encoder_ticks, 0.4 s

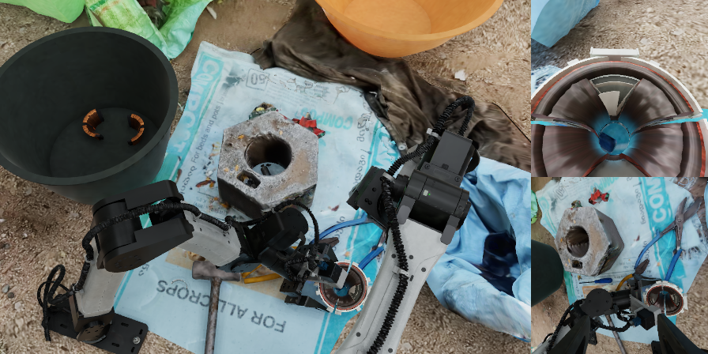R joints -9 79 95 -85 -24 11, 277 -202 285, 38 36 -85, -17 -88 -44, 61. L joints -51 115 50 26 34 31, 212 -185 19, -3 -85 -53, -99 10 -10, 82. Camera -134 -162 1051, 46 15 -87, 32 -95 0
1946,2948,3126,1082,1771,2174,61,1466,3360,2620,2343,2433,2401,82

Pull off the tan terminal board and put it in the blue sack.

1946,2948,3125,1082,1771,2174,60,1466,3354,2621,2338,2421,2394,82
